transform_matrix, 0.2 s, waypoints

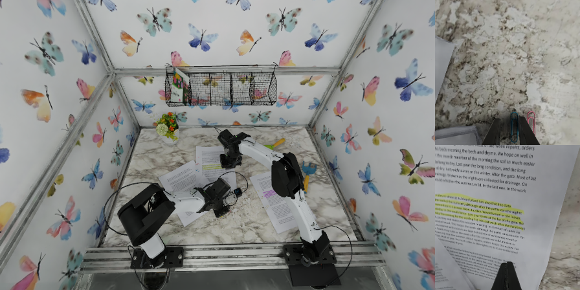R 396 8 51, 7 18 -98, 14 -97 -17, 3. L 201 21 20, 18 -45 -87, -94 -35 -1, 20. Camera -122 73 873, 63 -2 -77, -2 -100 0
right matrix: 0.987 0.144 0.065 0.396 0.130 -0.975 0.183 0.008 0.090 -0.172 -0.981 0.051; gripper: 0.003
left matrix: 0.300 -0.937 0.181 0.201 -0.820 -0.350 -0.452 0.021 0.487 -0.013 -0.873 0.020; gripper: 0.020

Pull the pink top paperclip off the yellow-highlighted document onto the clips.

right matrix: 0.988 0.144 0.060 0.394 0.132 -0.976 0.172 0.006 0.083 -0.162 -0.983 0.048; gripper: 0.002
left matrix: 0.301 -0.938 0.173 0.200 -0.819 -0.347 -0.456 0.021 0.488 -0.004 -0.873 0.019
